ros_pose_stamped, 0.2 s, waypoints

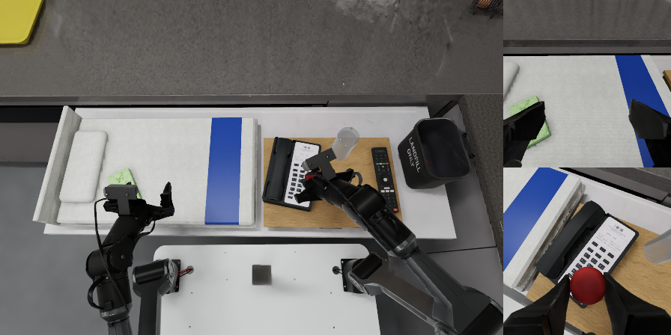R 232 -142 214, 50 28 -82, 45 -89 -3, 37. L 212 283 240, 84 -3 -54, -4 -100 -1, 95. Camera 13 -9 933, 34 3 -94, -1 -100 -4
right_pose: {position: {x: 0.2324, y: -0.1419, z: 0.2145}, orientation: {x: -0.930, y: -0.216, z: -0.286, w: 0.082}}
right_gripper: {position: 0.0366}
left_pose: {position: {x: 0.2121, y: 0.2826, z: 0.2401}, orientation: {x: 0.876, y: -0.020, z: 0.482, w: 0.005}}
left_gripper: {position: 0.0947}

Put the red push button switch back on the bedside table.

right_pose: {position: {x: 0.1932, y: -0.1950, z: 0.1758}, orientation: {x: -0.941, y: -0.174, z: -0.284, w: 0.057}}
right_gripper: {position: 0.0000}
left_pose: {position: {x: 0.2123, y: 0.2828, z: 0.2402}, orientation: {x: 0.876, y: -0.020, z: 0.481, w: 0.004}}
left_gripper: {position: 0.0949}
